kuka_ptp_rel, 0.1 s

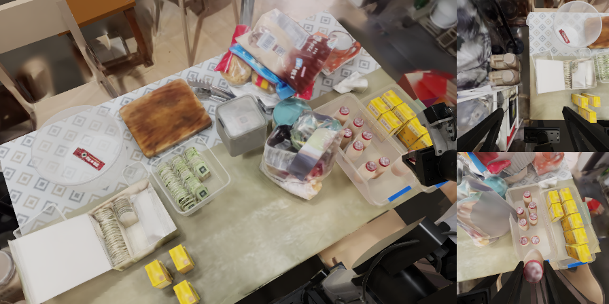R joints -81 89 81 -67 -32 -65, 145 -545 195, 57 -12 -81, -21 -98 0, 31. L joints 13 78 100 -84 6 12, 280 291 306, 47 1 -88, 1 -100 -1, 92. Camera 76 -56 828, 38 -21 -90, -48 -88 0

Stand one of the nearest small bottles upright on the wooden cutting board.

R: PTP_REL {A1 2.61, A2 -0.54, A3 3.03, A4 -0.40, A5 1.35, A6 3.50}
R: GRIP(20.5)
